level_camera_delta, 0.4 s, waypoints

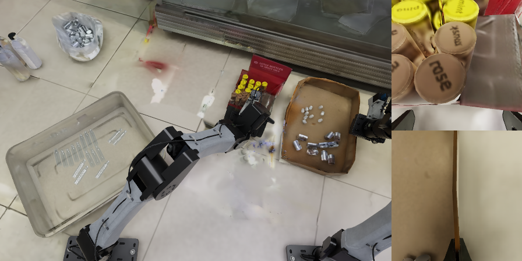R 553 760 389, 9 89 45, 94 8 -33, 4. L 188 778 446, 29 64 71, 92 1 -38, 92. Camera 800, 1 90 45, 100 -1 0

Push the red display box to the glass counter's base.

R501499500500500500496 L510506530500497500500
